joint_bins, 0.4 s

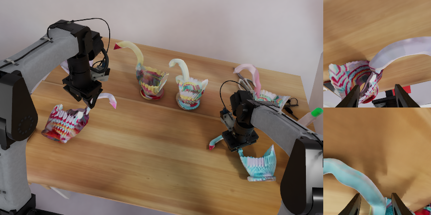R joints 10 115 80 -53 14 -20, 375 -282 35, 7 -23 -97, 50 -83 23, 47. L joints -7 120 109 -88 1 14, 364 267 129, -15 1 -99, -34 -94 4, 53. Camera -3 -1 715, 57 2 -82, 18 -98 10

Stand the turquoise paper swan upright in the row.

128 128 128 128 128 128 121 128 128 128 128 128 128 149
